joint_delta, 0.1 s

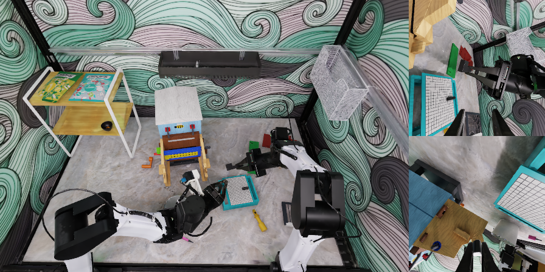R joints -2 103 70 -43 -49 68, 367 -193 128, 20 75 -63, -83 -21 -52, 10. L joints -66 107 49 47 -30 -72, 266 -121 168, 79 -60 -15, -13 -40 91, 32. Camera -124 -68 885, 65 1 -76, 1 -100 0

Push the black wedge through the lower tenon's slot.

R485478476414443574490 L500500500501500500499
